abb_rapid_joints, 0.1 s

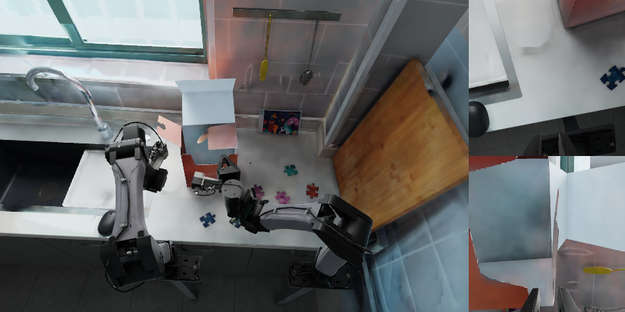R joints 64 93 46 40 49 -82, 297 85 218, 96 26 -10, 11 -3 99, 17. L joints 15 70 72 -85 6 26, 201 290 197, 14 -6 -99, -20 -98 3, 17. Camera -171 42 967, 54 1 -84, 5 -100 2
T_ROB_R: MoveAbsJ [64.3,93.5,46.2,40.4,48.8,-81.6], vmax, fine, tool0;
T_ROB_R: g_MoveTo 17.4;
T_ROB_L: MoveAbsJ [15.1,69.9,72.4,-84.6,6.3,26.3], vmax, fine, tool0;
T_ROB_L: g_MoveTo 16.7;

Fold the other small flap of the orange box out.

T_ROB_R: MoveAbsJ [64.7,93.9,45.7,43.7,50.3,-83.3], vmax, fine, tool0;
T_ROB_R: g_MoveTo 17.1;
T_ROB_L: MoveAbsJ [21.7,65.7,66.5,-79.6,5.9,11.2], vmax, fine, tool0;
T_ROB_L: g_MoveTo 17.1;
